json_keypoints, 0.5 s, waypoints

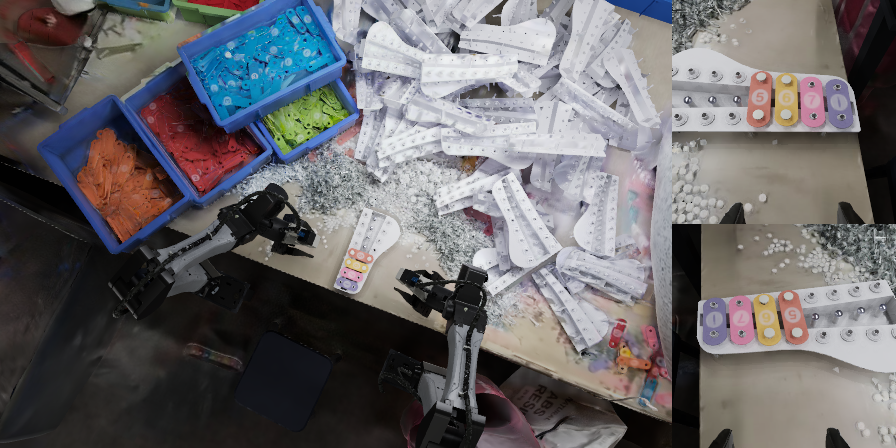R 202 -157 119, 9 78 -62, 99 -11 1, 45. L 193 87 107, 5 -83 -55, -100 -7 1, 47. Camera 51 -40 1408, 16 7 -98, 41 -91 0
{"right": {"points": [191.7, -250.1, 193.5, 169.9, -153.1, 118.7, 234.9, -160.3, 119.1]}, "left": {"points": [186.4, 186.2, 173.4, 159.5, 84.2, 107.2, 225.9, 88.9, 106.5]}}

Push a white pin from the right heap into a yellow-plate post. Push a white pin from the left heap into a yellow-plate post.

{"right": {"points": [195.3, -250.3, 197.9, 172.6, -152.8, 123.8, 238.5, -160.1, 123.8]}, "left": {"points": [187.7, 187.3, 183.7, 159.9, 84.4, 119.1, 226.9, 87.9, 119.6]}}
